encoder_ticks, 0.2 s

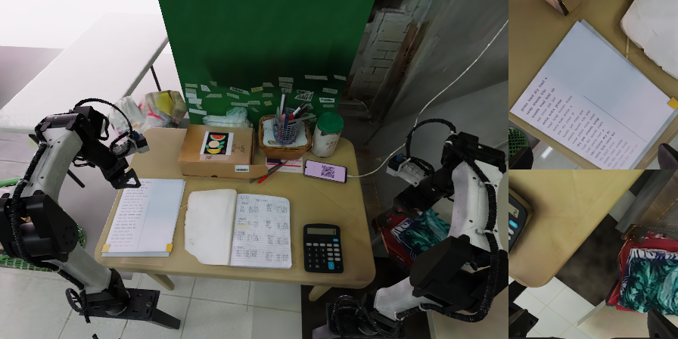R joints -23 92 92 -86 -9 -63, 278 -441 207, 12 12 -99, 65 -76 -1, 93. L joints 11 97 91 -80 18 58, 327 360 184, 13 -29 -95, -75 -66 10, 93. Camera -98 -39 877, 56 3 -83, 7 -100 1
1786,3093,3096,1067,1945,1331,93,2175,3157,3089,1143,2257,2709,93

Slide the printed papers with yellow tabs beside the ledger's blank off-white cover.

1786,3093,3096,1067,1945,1331,94,2184,3115,3095,1166,2233,2679,94
